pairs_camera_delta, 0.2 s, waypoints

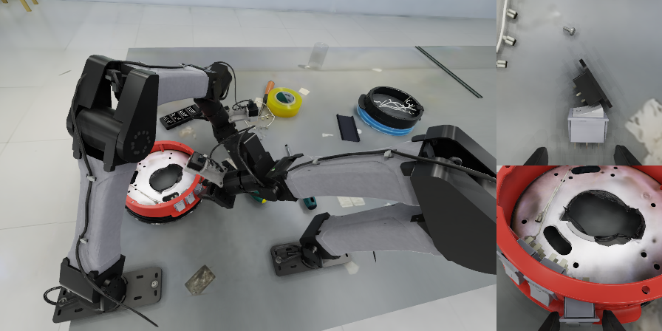R -116 63 548, -81 22 55, 17 -80 57, 35. L -50 -93 696, 35 46 82, 24 80 -55, 52. Camera 555, 9 -57 -81

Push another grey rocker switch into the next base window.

R: position x=+5 y=+2 z=+1 rotation rx=-0.1 ry=-0.6 rz=+0.0 grip=-1 | L: position x=+9 y=+9 z=+7 rotation rx=+0.2 ry=+1.4 rz=+1.0
